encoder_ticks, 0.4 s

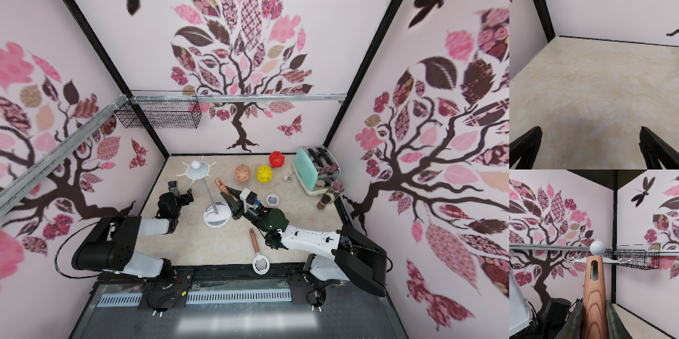R joints 57 78 33 71 -1 -1, 218 33 348, 48 77 42, 84 -54 3, 22. L joints -1 91 21 48 -9 -3, 387 335 84, 91 17 -37, 18 -98 -2, 95. Camera -58 -59 799, 64 -2 -77, -2 -100 0
2697,2938,2423,2857,2035,2033,22,2034,3084,2285,2598,1940,2009,95

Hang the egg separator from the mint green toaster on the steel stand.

2680,2963,2483,2817,2007,2045,0,2034,3084,2285,2598,1940,2009,95
